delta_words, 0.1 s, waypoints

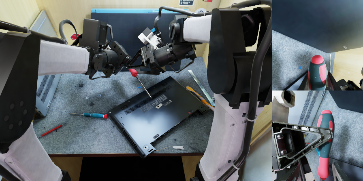R -2 433 468, -86 50 4, 47 77 42, 55. L -32 441 515, 47 58 66, 61 -76 23, 30. Camera 574, 1 76 65, 100 -1 0

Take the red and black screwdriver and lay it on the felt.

R right 8 down 4 away 2 tipright 3 open 1 L right 2 up 4 away 2 tipaway 2 cw 2 tipleft 1 close 30
